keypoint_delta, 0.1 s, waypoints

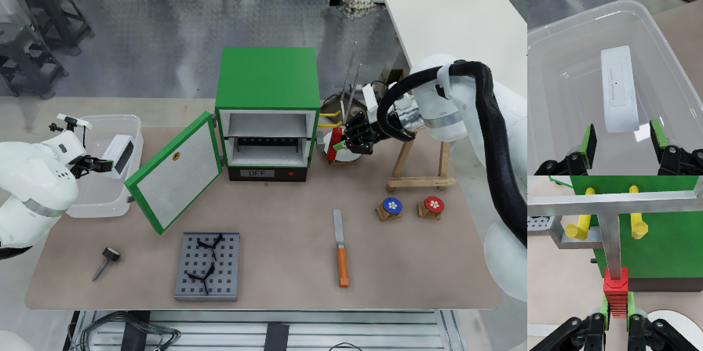R 194 713 582, -82 57 2, 3 0 100, 21. L -473 765 561, 12 79 61, 97 2 -23, 65. Camera 867, -1 83 56, 100 1 0

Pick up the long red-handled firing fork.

R516500497501500523499500481 L499499500505500498497501501
